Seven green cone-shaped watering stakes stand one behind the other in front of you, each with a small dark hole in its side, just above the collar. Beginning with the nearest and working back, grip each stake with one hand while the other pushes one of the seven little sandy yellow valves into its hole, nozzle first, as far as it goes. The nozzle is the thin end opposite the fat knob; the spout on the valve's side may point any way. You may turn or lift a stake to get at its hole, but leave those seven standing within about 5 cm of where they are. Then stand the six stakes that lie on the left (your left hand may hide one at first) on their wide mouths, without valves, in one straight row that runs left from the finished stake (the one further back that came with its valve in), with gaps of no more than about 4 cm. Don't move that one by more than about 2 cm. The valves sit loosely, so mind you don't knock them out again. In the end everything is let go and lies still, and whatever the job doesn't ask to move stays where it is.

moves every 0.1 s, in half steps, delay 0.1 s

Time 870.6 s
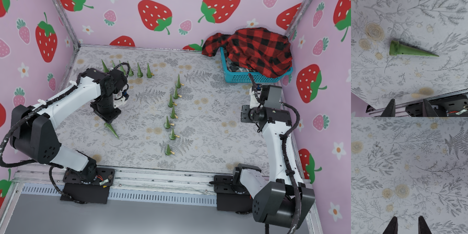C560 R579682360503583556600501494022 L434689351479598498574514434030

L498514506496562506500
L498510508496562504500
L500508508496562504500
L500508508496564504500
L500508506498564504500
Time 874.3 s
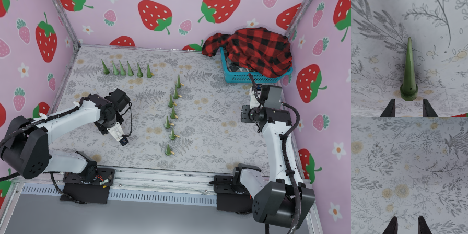C560 R579682360503583556600501494022 L433705353479595522425499434030

L500532500502500502500
L500542502
L502548504
L502546506504498502500
L504542508506498502500
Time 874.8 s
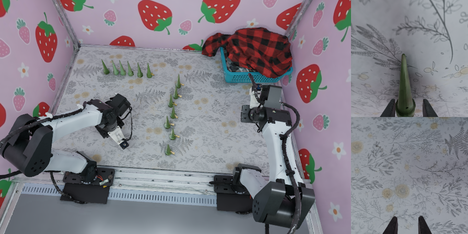C560 R579682360503583556600501494022 L432713352479595521425498434030

L505532512506498502500
L503524512506498502500
L501514510506496502500
L500508508
L498506504
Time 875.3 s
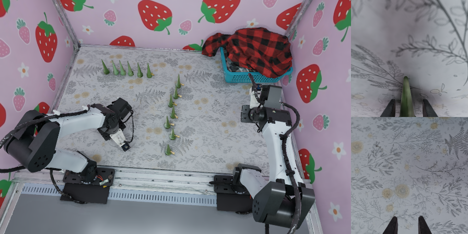C560 R579682360503583556600501494022 L433716353479595524425500434030

L498506502
L496506500
L496506500
L496508500500498502471
L496508500498498502471
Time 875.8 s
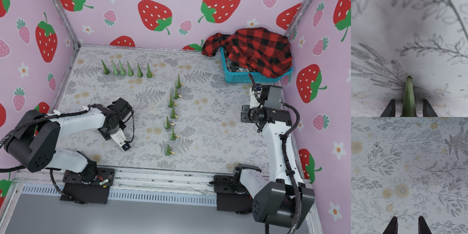C560 R579682360503583556600501494022 L433716353478594525425500434022

L500496500498498500488
L500482498496500500488
L500452498498498498488
L500422500
L497404520501492490490
L490404531501490486490
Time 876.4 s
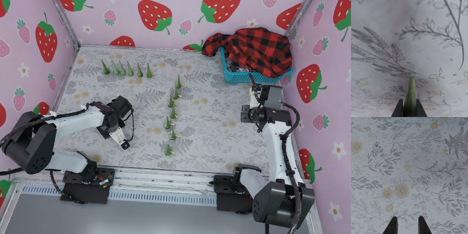C560 R579682360503583556600501494022 L433709355479594526426502433013

L482428531497488486490
L483446525497490484490
L489460521497494484490
L493466522499496484490
L501472518501500486490
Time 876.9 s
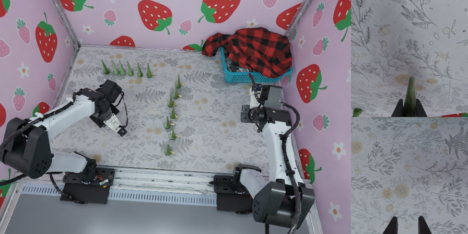C560 R579682360503583556600501494022 L428700361483595524435508424013

L507478512501502490490
L508482506500504494490
L508482506500504494490
L508482508502504496490
L506482508502504496490
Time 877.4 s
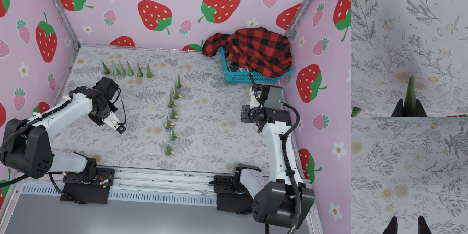C560 R579682360503583556600501494022 L429699361485596524435509424013

L504486506
L502490502
L500496500
hold
hold
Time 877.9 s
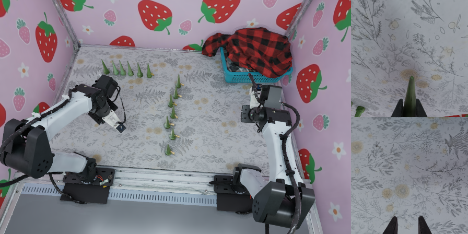C560 R579682360503583556600501494022 L429698362487596524434510425013

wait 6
L495490516502498498490
L488482531502496496490
L479474555501490486490
L478478565499488478490
L485492547497492480490
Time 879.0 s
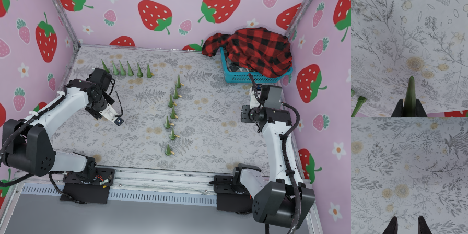C560 R579682360503583556600501494022 L426693368490596527439515422013

L493496545498490472490
L497496550500486464490
L492492567501480458490
L492490575503476454490
L497492576505476452490
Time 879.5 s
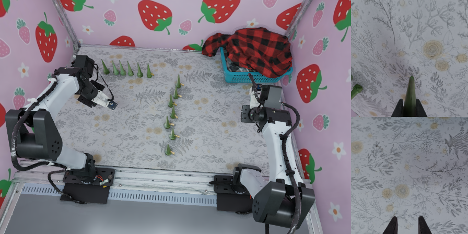C560 R579682360503583556600501494022 L419690380505596527457527414013

L499492576507474449490
L499494576507472447490
L501492576507472447490
L501492578507472446490
L501492578509470445490
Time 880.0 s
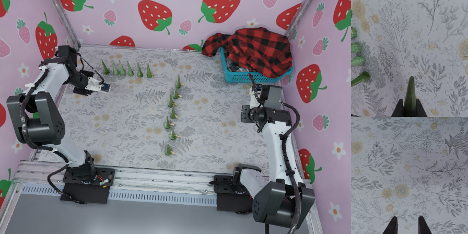C560 R579682360503583556600501494022 L414688392523592533480537409014

L499494578509470445490
L499494578509470443490
L499494582509470443490
L497494582509470443490
L497492580511470443490
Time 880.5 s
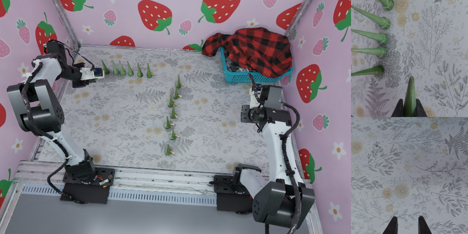C560 R579682360503583556600501494022 L410688405540581543511542410014

L495492580511468443490
L495492580511468443490
L493492583511468445490
L491492583513470445490
L489492581513470445490
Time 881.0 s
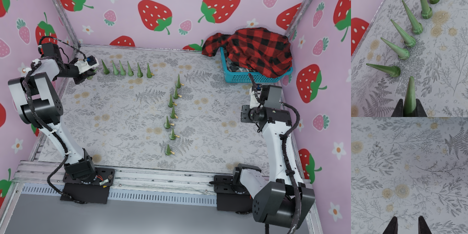C560 R579682360503583556600501494022 L407690417550566556543537418014

L489494579513470445490
L488500575513470445490
L490508571513470443490
L490516565511470443490
L488522561511470443490
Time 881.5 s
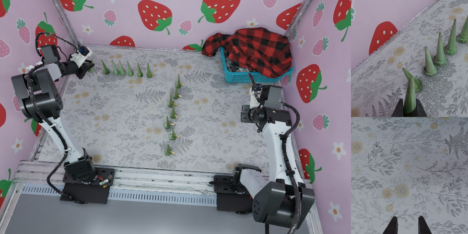C560 R579682360503583556600501494022 L403690430553547571569525432014

L487520559513470445490
L487524555513470447490
L487526553515470449490
L491538543513474457490
L494548532514476467490
